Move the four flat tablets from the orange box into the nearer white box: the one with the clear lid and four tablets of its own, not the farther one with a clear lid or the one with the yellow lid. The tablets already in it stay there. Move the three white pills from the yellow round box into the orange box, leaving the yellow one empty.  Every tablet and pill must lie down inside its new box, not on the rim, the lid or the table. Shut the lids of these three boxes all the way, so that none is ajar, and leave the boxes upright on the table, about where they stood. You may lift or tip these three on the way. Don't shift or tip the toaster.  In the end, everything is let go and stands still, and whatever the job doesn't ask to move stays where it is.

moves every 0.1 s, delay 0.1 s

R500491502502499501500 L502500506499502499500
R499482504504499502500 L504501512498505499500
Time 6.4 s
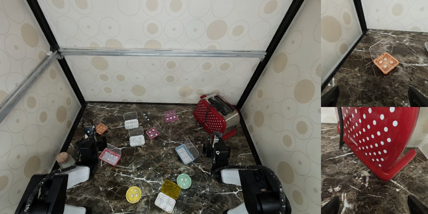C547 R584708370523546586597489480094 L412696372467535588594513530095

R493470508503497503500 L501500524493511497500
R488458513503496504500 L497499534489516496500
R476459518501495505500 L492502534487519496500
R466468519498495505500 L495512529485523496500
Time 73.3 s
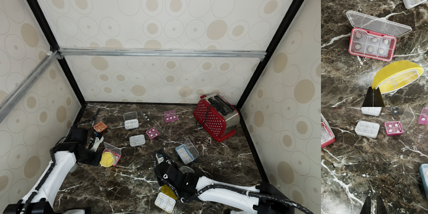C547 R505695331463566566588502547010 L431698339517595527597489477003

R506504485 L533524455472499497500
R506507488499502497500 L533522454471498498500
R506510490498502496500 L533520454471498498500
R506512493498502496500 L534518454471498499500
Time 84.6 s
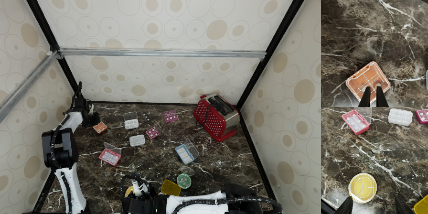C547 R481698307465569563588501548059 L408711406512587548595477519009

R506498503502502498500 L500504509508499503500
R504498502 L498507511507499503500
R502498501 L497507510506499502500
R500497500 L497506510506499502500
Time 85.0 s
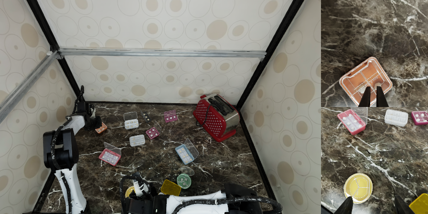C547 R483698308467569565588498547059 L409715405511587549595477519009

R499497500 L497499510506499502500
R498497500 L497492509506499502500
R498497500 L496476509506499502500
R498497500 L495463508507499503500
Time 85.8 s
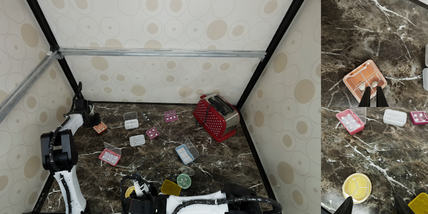C547 R483698308468569565589497546059 L408707406510585552596477518009

R498497500 L482477502
R498498500 L485481504
R498498500 L484479506503501502500
R498499499 L486481506503501502500
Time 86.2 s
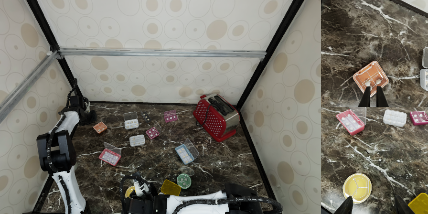C547 R483697308468568565589498546059 L405702406509585552595477520009

R498499499 L487483506503501501500
L487487506
L488490506
L488491507
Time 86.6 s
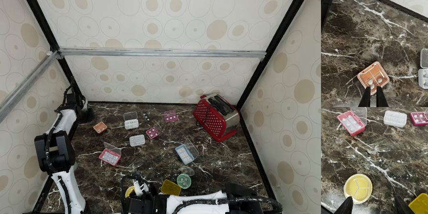C547 R483697308467568565589498546059 L402698406509585552595477520009

L490497507501501501540
L491505506499501500540
L492508506499501500533
L493510505499501500511
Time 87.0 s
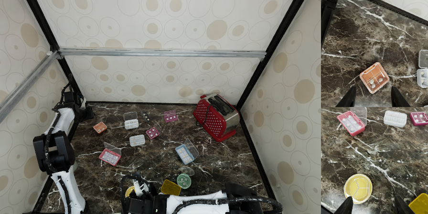C547 R483697308467568565589498546059 L401695406509585552595477520051

L493507505500501501506
L493504507
L493503507
L493503508
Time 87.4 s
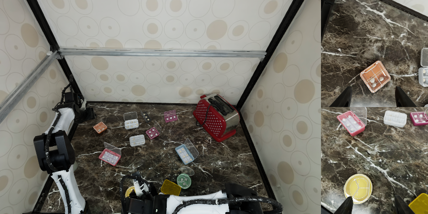C547 R483697308467568565589498546059 L401697406510586551595477520059

L494503507
L496501506
L498499504
L499497504
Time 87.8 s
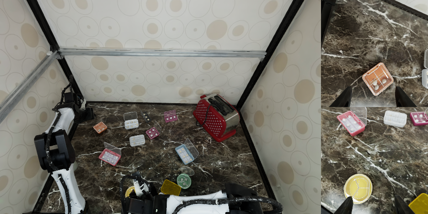C547 R483697308467568565589498546059 L399698407510586550596478519059

L499497503
L500498501
hold
hold
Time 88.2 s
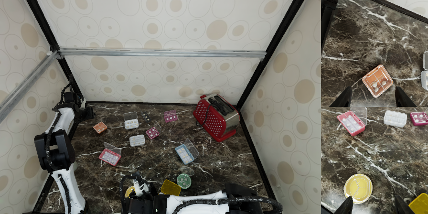C547 R483697308467568565589498546059 L399698408509585552596478519059

hold
hold
hold
hold
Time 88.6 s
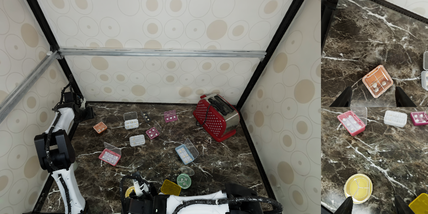C547 R482697308467568565589498546059 L399698408509585552596478519059

hold
hold
hold
hold
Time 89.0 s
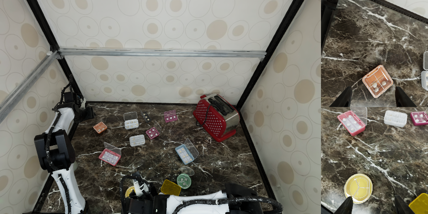C547 R482697308467568565589498546059 L399698408509585552596478519059

hold
hold
hold
hold
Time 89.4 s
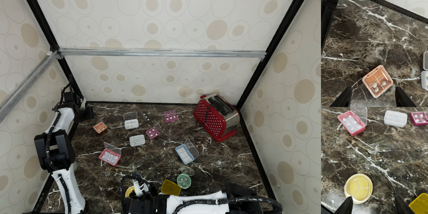C547 R482697308467568565589499546059 L399698408509585552596478519059

done
